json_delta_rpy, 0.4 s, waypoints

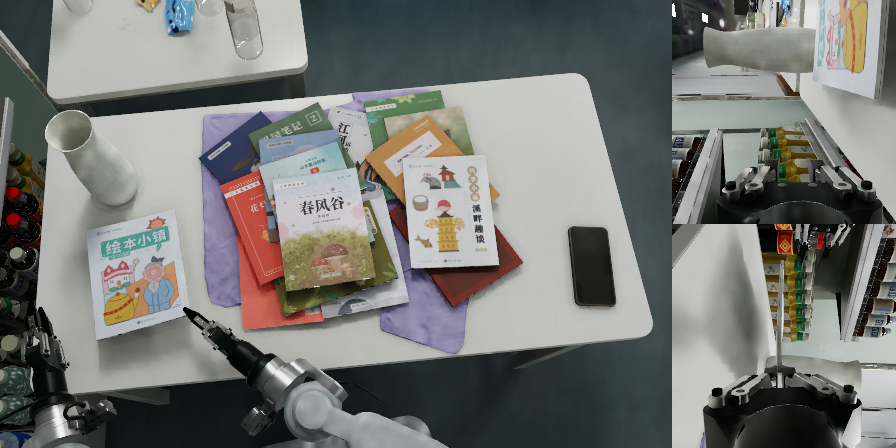R 453 214 73, 74 65 -16, 12 11 99, 5. L 500 464 108, 96 20 -18, -17 -4 -98, 30. Camera 185 -4 1133, 33 -7 -94, -20 -98 0

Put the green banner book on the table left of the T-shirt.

{"right": {"position": {"x": -1.6, "y": 1.9, "z": -29.5}, "rotation": {"roll": -0.2, "pitch": 0.1, "yaw": 0.2}, "grip": 0.00}, "left": {"position": {"x": 0.2, "y": 0.6, "z": 0.5}, "rotation": {"roll": -0.2, "pitch": -0.2, "yaw": -0.4}}}
